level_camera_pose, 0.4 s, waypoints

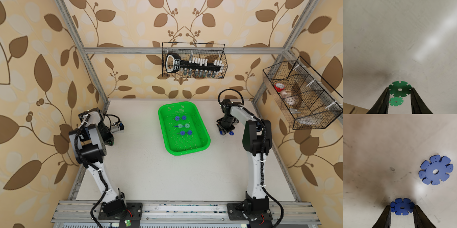R 335 869 563, 0 100 -1, 48 -1 -88, 31. L -373 838 467, 9 99 -8, 60 -12 -79, 31. Camera 882, 0 77 64, 100 0 0
R584717391500600499548499412031 L407709367509599492560488421031

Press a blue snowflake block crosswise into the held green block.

R583712390500600499548499412022 L423699363526597496575477438020
